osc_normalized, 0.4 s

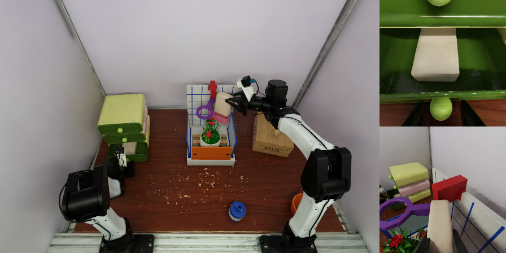R 497 -101 316, 48 85 -22, 87 -49 0, 22. L 347 376 32, 82 5 -57, 7 -100 1, 45. Camera -117 54 883, 63 2 -78, 1 -100 -1

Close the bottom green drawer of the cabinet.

[0.000, 0.000, 0.000, 0.000, 0.000, 0.000, 0.52, 0.171, 0.007, -0.088, -0.013, -0.033, -0.004, -0.01]
